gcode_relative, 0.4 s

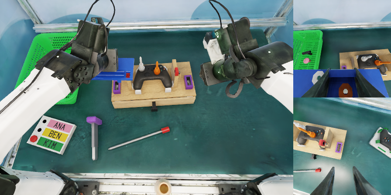R 352 -167 210, 49 14 -86, 28 -96 0, 41. L 402 171 244, 74 2 -67, -1 -100 -4, 52. Camera 2 6 708, 47 5 -88, 2 -100 -5

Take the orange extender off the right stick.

T1 G91 G1 X15.2 Y44.7 Z1.1 A0.0 B-0.2 C-0.1 S40.1
T2 G91 G1 X-16.5 Y44.5 Z-1.2 A-0.2 B0.2 C-2.2 S45.8
